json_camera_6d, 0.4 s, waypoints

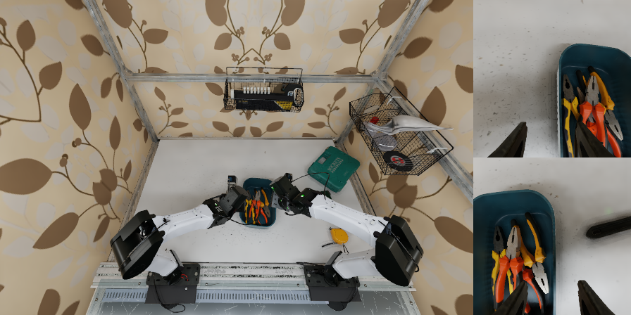R 185 187 855, -8 15 99, 98 21 5, 53. L 0 179 862, 22 -8 97, 97 -2 -22, 53. Camera 896, -1 -63 -78
{"right": {"position": [0.185, 0.187, 0.855], "rotation": [0.201, -0.966, 0.164, 0.976, 0.212, 0.047], "gripper": 0.053}, "left": {"position": [0.000, 0.179, 0.862], "rotation": [-0.033, -0.997, -0.076, 0.975, -0.015, -0.223], "gripper": 0.053}}

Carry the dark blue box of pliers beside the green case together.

{"right": {"position": [0.181, 0.214, 0.896], "rotation": [0.201, -0.966, 0.161, 0.976, 0.211, 0.048], "gripper": 0.052}, "left": {"position": [0.019, 0.207, 0.898], "rotation": [-0.036, -0.996, -0.076, 0.974, -0.019, -0.225], "gripper": 0.052}}
